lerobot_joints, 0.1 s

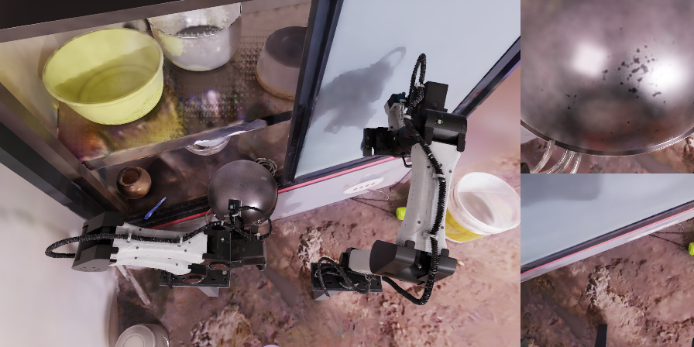R joints -13 77 99 -85 -6 -11, 273 -271 304, 46 1 -89, 0 -100 -1, 94. L joints -85 50 24 -55 -45 -78, 128 111 73, 71 -6 -70, -7 -100 2, 94. Camera -163 46 909, 50 0 -87, 3 -100 2
{"right_j1.pos": -12.5, "right_j2.pos": 77.0, "right_j3.pos": 99.0, "right_j4.pos": -84.9, "right_j5.pos": -6.3, "right_j6.pos": -10.6, "right_grip.pos": 100, "left_j1.pos": -85.4, "left_j2.pos": 50.2, "left_j3.pos": 24.0, "left_j4.pos": -54.6, "left_j5.pos": -44.7, "left_j6.pos": -78.4, "left_grip.pos": 100}

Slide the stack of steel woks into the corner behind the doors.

{"right_j1.pos": -12.5, "right_j2.pos": 77.0, "right_j3.pos": 99.0, "right_j4.pos": -84.9, "right_j5.pos": -6.3, "right_j6.pos": -10.6, "right_grip.pos": 100, "left_j1.pos": -81.9, "left_j2.pos": 55.7, "left_j3.pos": 24.9, "left_j4.pos": -47.1, "left_j5.pos": -45.4, "left_j6.pos": -76.0, "left_grip.pos": 100}
